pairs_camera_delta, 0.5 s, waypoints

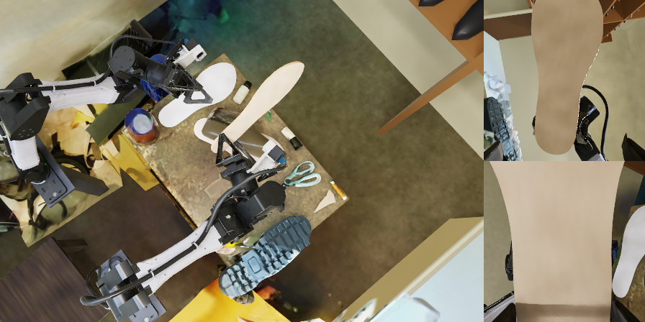R -29 -44 917, -31 -90 31, 37 19 91, 72. L -95 -164 932, 89 40 -23, -19 -14 -97, 92. Camera 1165, 0 -18 -98

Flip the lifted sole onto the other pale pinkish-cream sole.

R: position x=-1 y=-8 z=-35 rotation rx=-0.8 ry=-2.7 rz=+5.4 grip=-41 | L: position x=+21 y=+4 z=-9 rotation rx=-5.7 ry=+3.2 rz=-0.6
